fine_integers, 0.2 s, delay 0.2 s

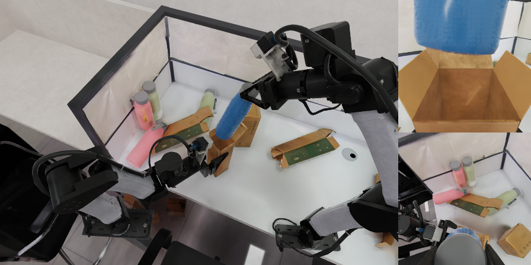R 244 -62 421, 39 70 -60, 78 -60 -18, 43. L 224 -5 167, 63 -78 -2, -78 -63 0, 62. Camera -156 34 845, 54 3 -84, 7 -100 0
24369,-6176,42111,-22051,-9682,-9692,4318,22406,-503,16692,17063,-8178,16725,6177

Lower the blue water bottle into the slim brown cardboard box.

23944,-5921,40673,-21907,-9524,-9550,3283,22419,-523,16684,17047,-8173,16738,5930
